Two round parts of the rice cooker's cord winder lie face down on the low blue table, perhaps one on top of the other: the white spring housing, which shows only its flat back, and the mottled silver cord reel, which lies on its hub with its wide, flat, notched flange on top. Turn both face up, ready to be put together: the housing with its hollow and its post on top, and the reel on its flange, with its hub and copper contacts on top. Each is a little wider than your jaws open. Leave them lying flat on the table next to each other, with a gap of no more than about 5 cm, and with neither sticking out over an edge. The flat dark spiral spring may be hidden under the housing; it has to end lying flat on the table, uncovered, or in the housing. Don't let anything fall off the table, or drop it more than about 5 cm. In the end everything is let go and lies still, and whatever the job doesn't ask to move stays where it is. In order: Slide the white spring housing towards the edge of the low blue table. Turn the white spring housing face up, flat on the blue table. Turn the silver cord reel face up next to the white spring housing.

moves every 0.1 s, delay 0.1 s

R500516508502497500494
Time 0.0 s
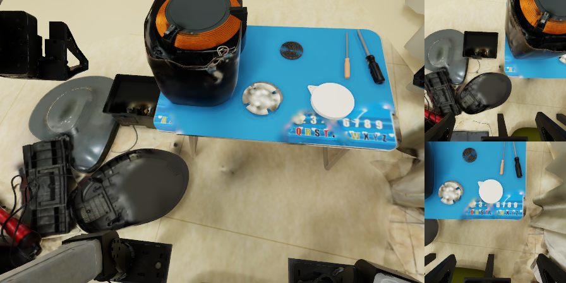C567 R571572296496588547599509492095 L433567308505588547600499491094

R500532517504495500494
R500553529508490499488
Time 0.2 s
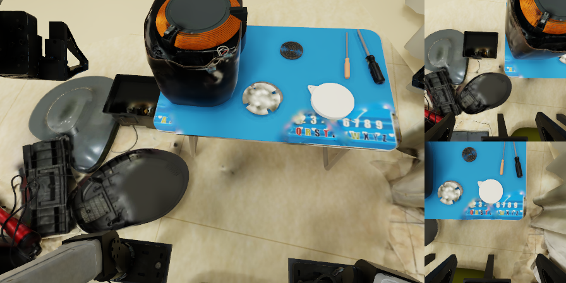C567 R571578297495589545599510492089 L433567308505588547600499491094

R501560541514487499491
R502561550520485498487
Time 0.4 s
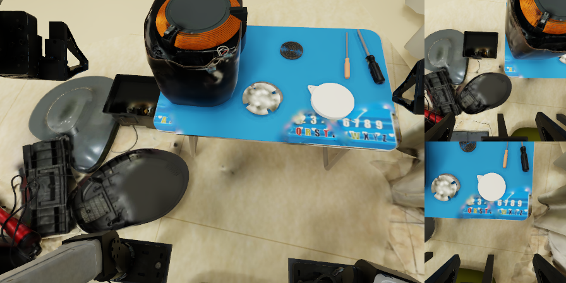C567 R571591299492590543599511497081 L433567308505588547600499491094

R502558557523484498491
R504553560525483497487
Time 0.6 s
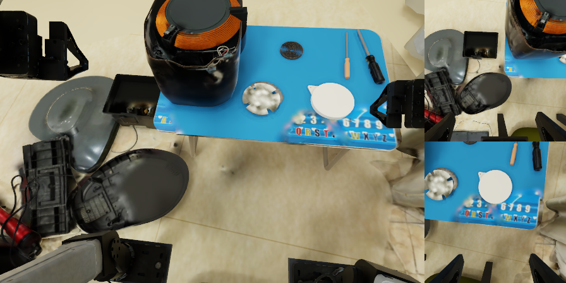C567 R570604304488588547599512504073 L433567308505588547600499491094

R504553563525483498491
R504549559524484498488
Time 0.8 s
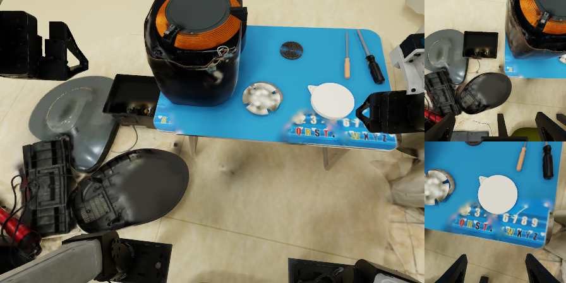C567 R571616311484584552599512511065 L433567308505588547600499491094

R503544555523485499493
R503526547521487498494
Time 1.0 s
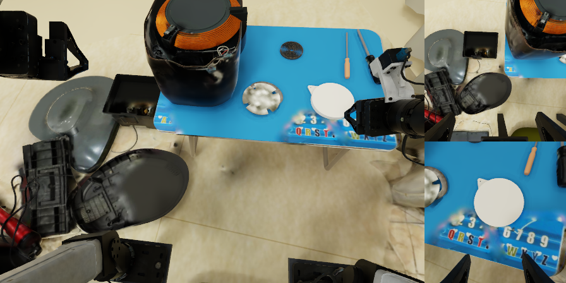C567 R571628316479581555598513518058 L433567308505588547600499491094

R502513539519490498500
R501499528515493498500
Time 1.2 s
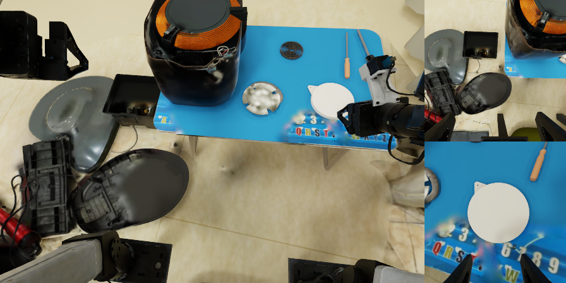C567 R571633322477577559597511523056 L433567308505588547600499491094

R500493518511495499500
R499494510507496500500
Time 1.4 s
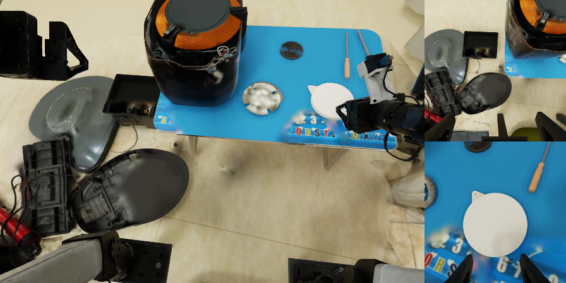C567 R572632325477574563596508525056 L433567308505588547600499491094

R498497505505497500500
R498499503503497501500
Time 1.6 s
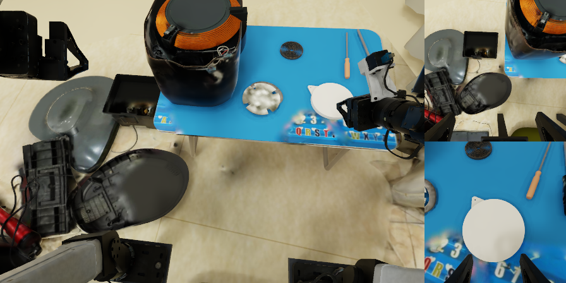C567 R572631326477573565596507526056 L433567308505588547600499491094

R497500502502497501500
R498501501
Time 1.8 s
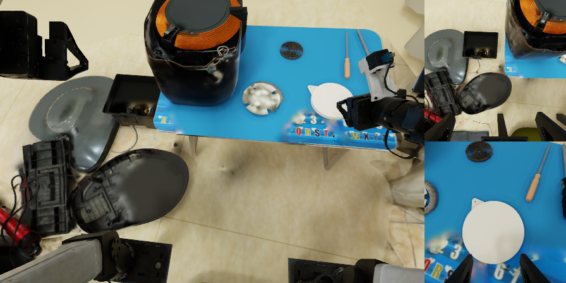C567 R572631326476572565596507527056 L433567308505588547600499491094

R498501500
hold
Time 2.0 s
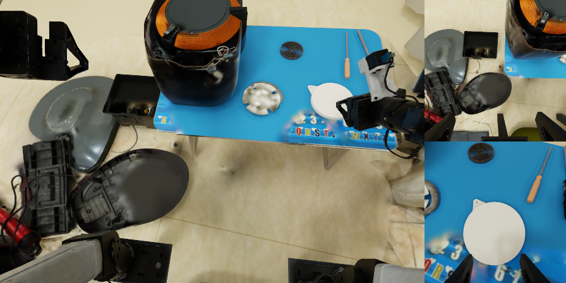C567 R571631327475571566596507528056 L433567308505588547600499491094

hold
hold
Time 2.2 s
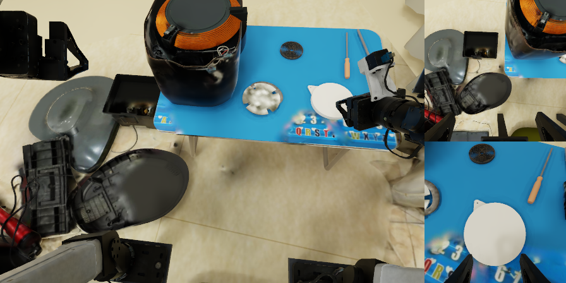C567 R571631327475571566595507529056 L433567308505588547600499491094

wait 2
R496503516497501499500
R491504533494501499500
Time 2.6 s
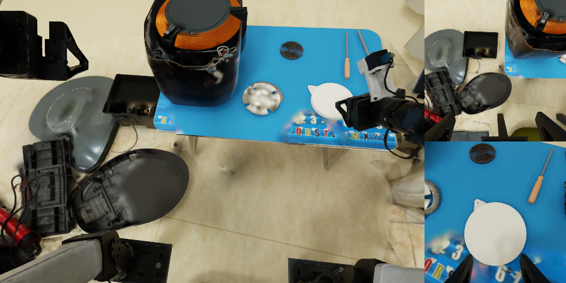C567 R571632327475571565595508529056 L433567308505588547600499491094

R487505554491501497500
R483502565490502497500
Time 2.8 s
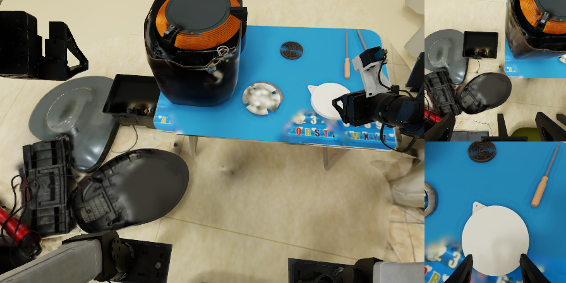C567 R569634335474574562595508531056 L433567308505588547600499491094

R485504561489504496500
R488508552487505497500
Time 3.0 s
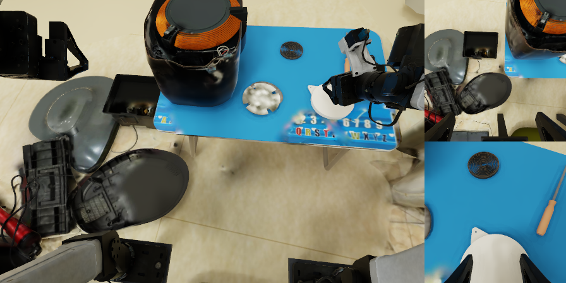C567 R565633347474576560594507532056 L433567308505588547600499491094

R493518531488506498500
R497525515490505498500
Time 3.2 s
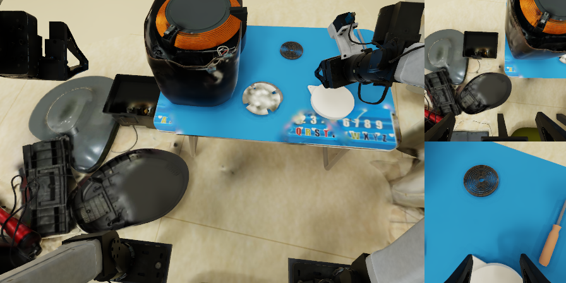C567 R563635356475578557595507531056 L433567308505588547600499491094

R500528499492505499500
R501524497495504499500
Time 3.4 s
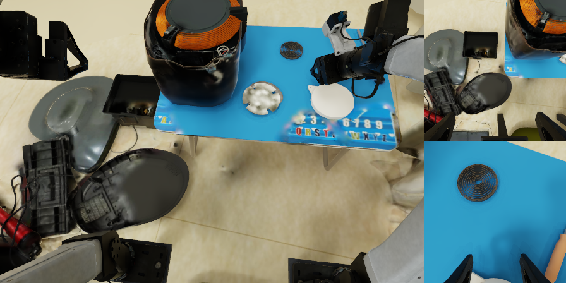C567 R563640355476581553595508530056 L433567308505588547600499491094

R502512492498503499500
R504505486500503499500
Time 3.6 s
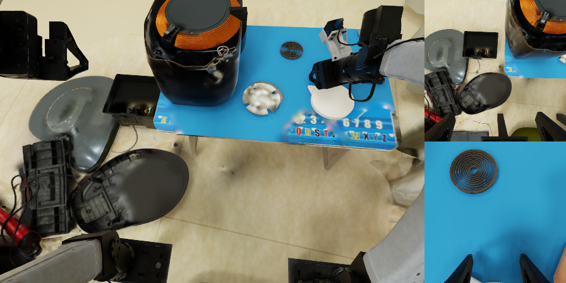C567 R563643354477582552595509529056 L433567308505588547600499491094

R506501477
R508498469
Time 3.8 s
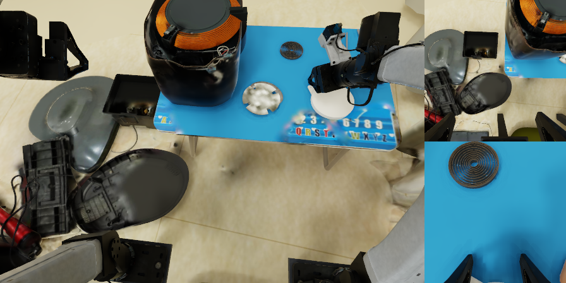C567 R563644353477581554595508529056 L433567308505588547600499491094

R510498462498502499500
R511498461498501499500
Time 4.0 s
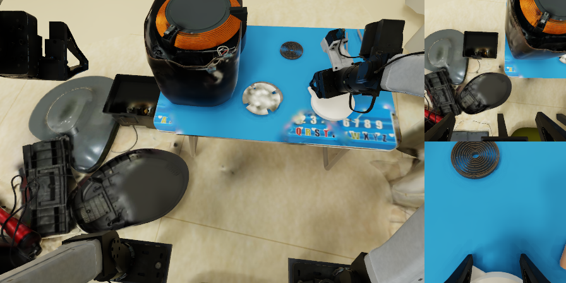C567 R565644347477581554596509528056 L433567308505588547600499491094

R510497461
R509497462
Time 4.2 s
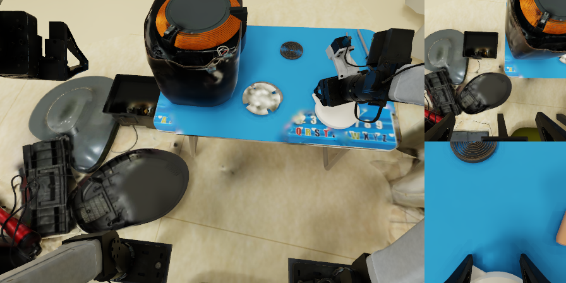C567 R566644341477581554596509527056 L433567308505588547600499491094

R508497462
R508496463
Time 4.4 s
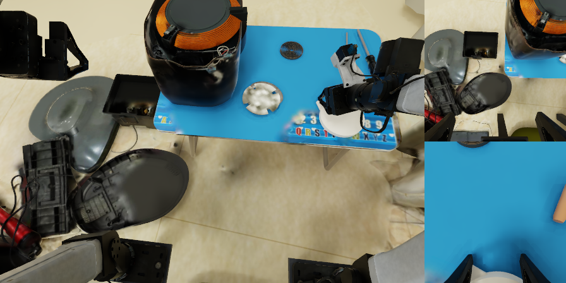C567 R568644335477581554596509527056 L433567308505588547600499491094

R507496466
R506496470
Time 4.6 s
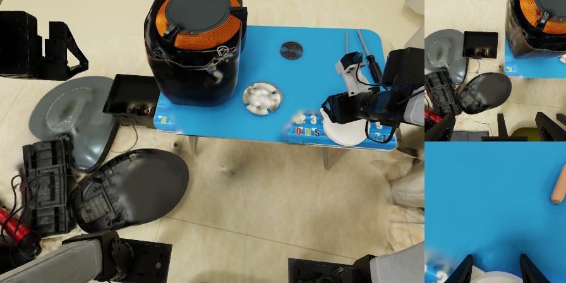C567 R570644330478582553596509527056 L433567308505588547600499491094

R503496481
R501496490
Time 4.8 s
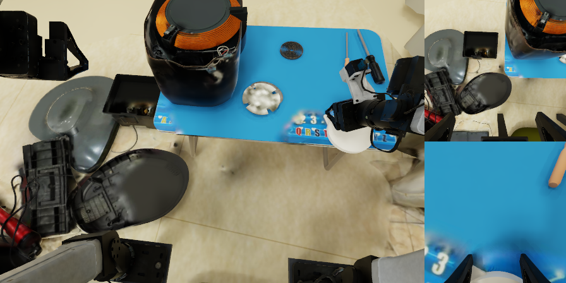C567 R571644326478582553596509527056 L433567308505588547600499491094

R499484498499501500500
R498473501498503501500
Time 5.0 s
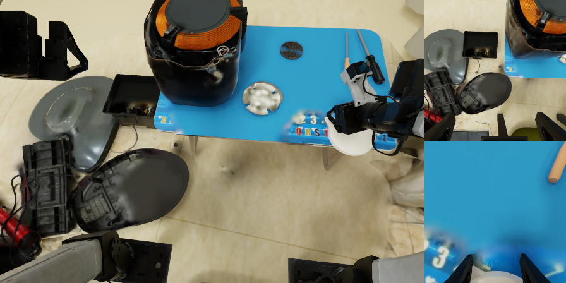C567 R571644326478582553596509527056 L433567308505588547600499491094

R499457499499508505500
R502443498501514508500
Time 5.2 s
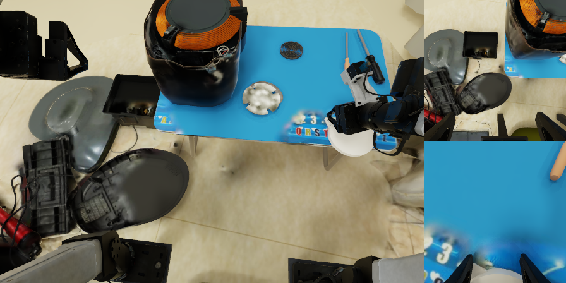C567 R570641325477582552596511526056 L433567308505588547600499491094

R504448486504524518500
R505459475507531527500
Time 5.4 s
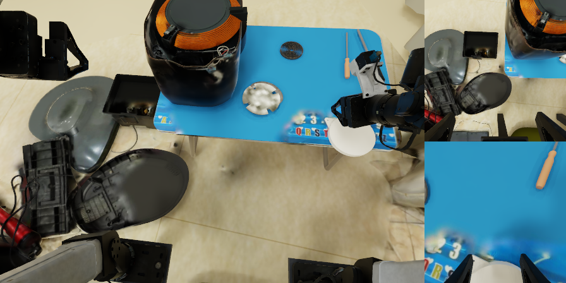C567 R571631326478579557597514519056 L433567308505588547600499491094

R508477460509540541495
R508487454512544552495
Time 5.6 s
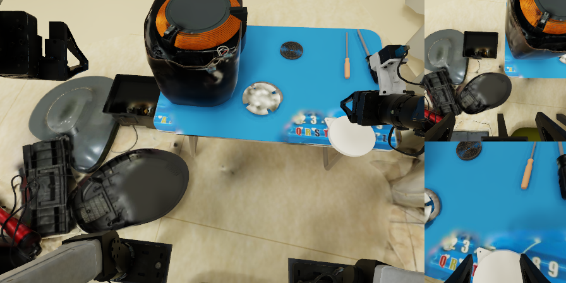C567 R573628319477574563596529501053 L433567308505588547600499491094

R508486457516544560495
R508479464520542563500
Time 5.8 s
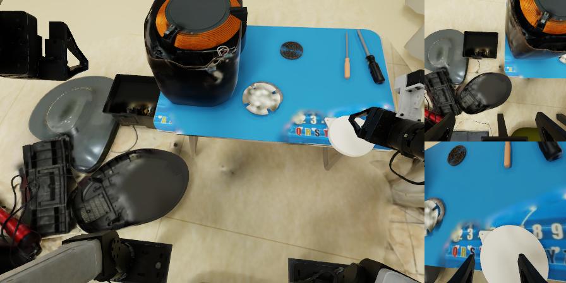C567 R575629309476565572581554478050 L433567308505588547600499491094

R507478472521534560500
R505481476520527556500
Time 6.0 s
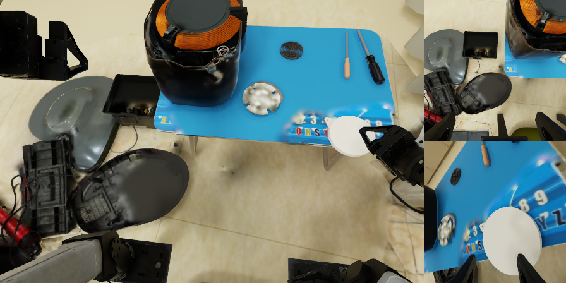C567 R578629302477551583553578466049 L433567308505588547600499491094

R503494483516518545500
R501507488512511535500
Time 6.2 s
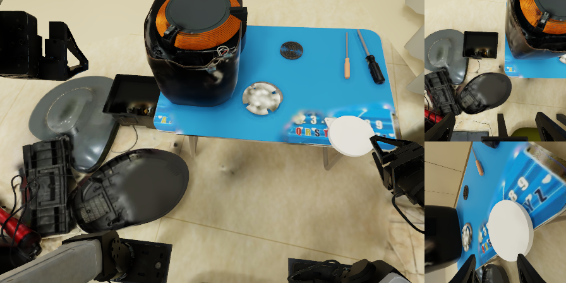C567 R580628298478539589525591467049 L433567308505588547600499491094

R500512494508505523500
R502510498506502513500
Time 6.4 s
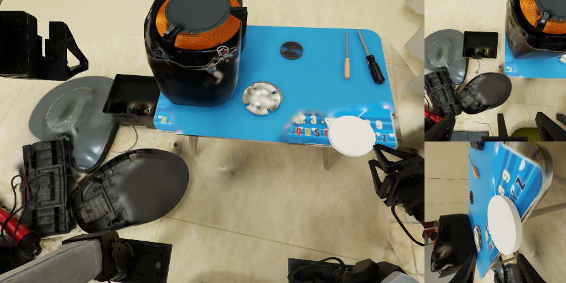C567 R579633295476534591506594466049 L433567308505588547600499491094

R505498503506501503500
R504494504505500499500
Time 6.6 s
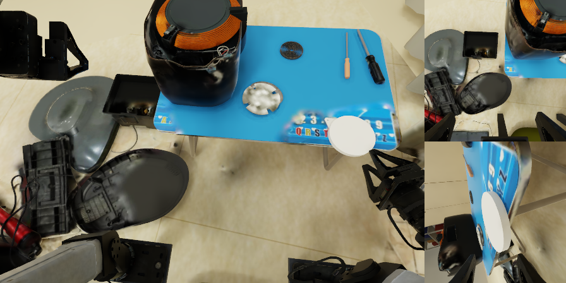C567 R579635295476532592502595468049 L433567308505588547600499491094

R502492504504500498500
R501494503
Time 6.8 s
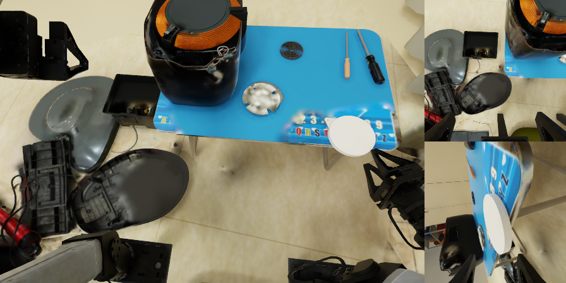C567 R580634296476530592503595470049 L433567308505588547600499491094

R501496502
R500497502
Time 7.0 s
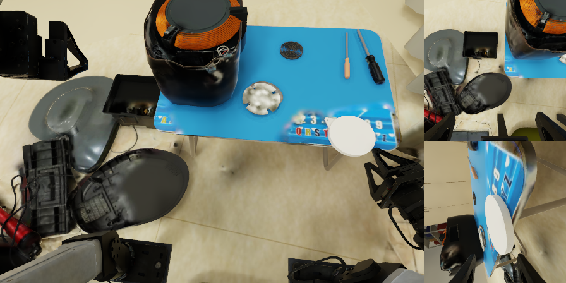C567 R580633296476529593504595471049 L433567308505588547600499491094

R500497501
R500498501
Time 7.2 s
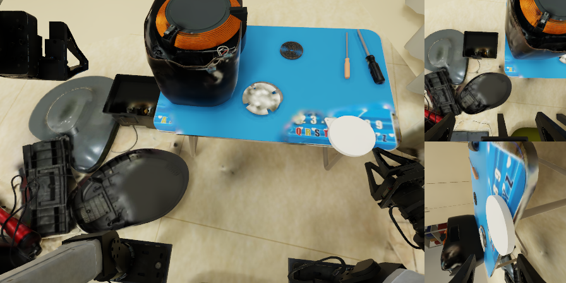C567 R580633296476529593503596471049 L433567308505588547600499491094

hold
hold
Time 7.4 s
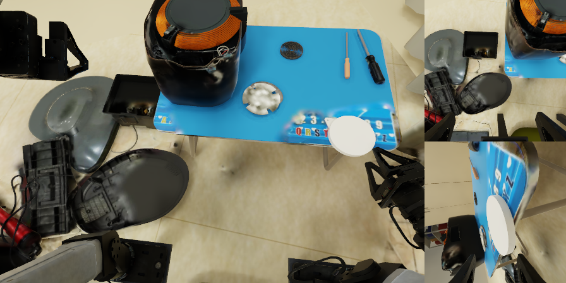C567 R580633296476529593503596471049 L433567308505588547600499491094

R500507502
R499515504
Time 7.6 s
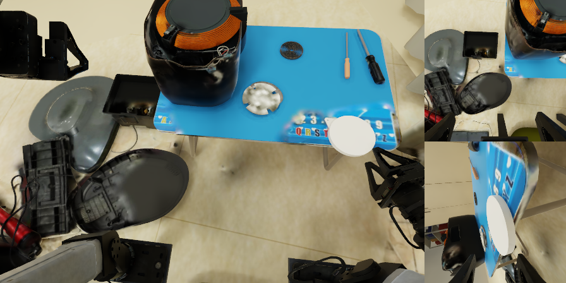C567 R580633296477529593503596471049 L433567308505588547600499491094

R497520507
R496519510
